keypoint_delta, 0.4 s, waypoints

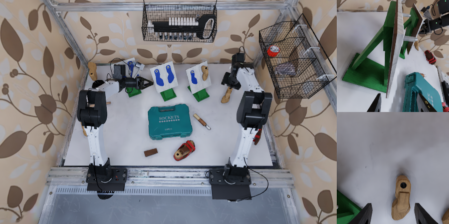R 342 851 627, 10 94 34, 92 5 -39, 56. L -123 814 620, 93 31 19, 35 -66 -66, 46. Camera 947, -2 88 47, 100 2 0

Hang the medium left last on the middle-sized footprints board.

R508517498503510482507504469 L500500500502497497498503503
